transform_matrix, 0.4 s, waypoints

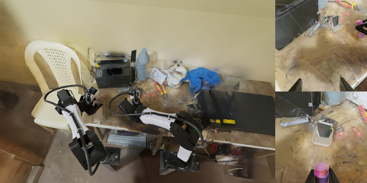R 308 65 102, 77 2 -64, 6 -100 5, 18. L 259 273 173, 61 -49 -62, -62 -78 2, 52. Camera -150 32 970, 53 2 -85, 7 -100 2
right matrix: 0.639 0.060 0.767 0.308 0.074 -0.997 0.016 0.065 0.765 0.047 -0.642 0.102; gripper: 0.018
left matrix: 0.498 -0.620 0.607 0.259 -0.377 -0.785 -0.492 0.273 0.781 0.016 -0.624 0.173; gripper: 0.052

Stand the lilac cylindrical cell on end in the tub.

right matrix: 0.267 -0.080 0.960 0.331 -0.017 -0.997 -0.078 0.079 0.964 0.005 -0.267 0.142; gripper: 0.014
